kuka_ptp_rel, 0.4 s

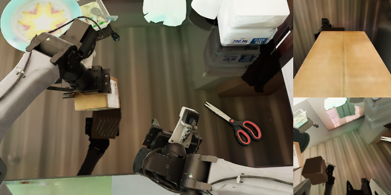R joints 70 75 42 -32 53 81, 211 -105 124, 82 -3 -57, -24 -93 -29, 91. L joints -29 106 93 -68 11 -29, 320 97 136, 5 -24 -97, -3 -97 23, 81. Camera -4 -4 858, 38 -5 -92, -6 -100 4

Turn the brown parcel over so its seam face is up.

R: GRIP(92.0)
L: PTP_REL {A1 0.53, A2 -9.94, A3 -14.87, A4 14.91, A5 1.76, A6 8.93}
L: GRIP(70.0)
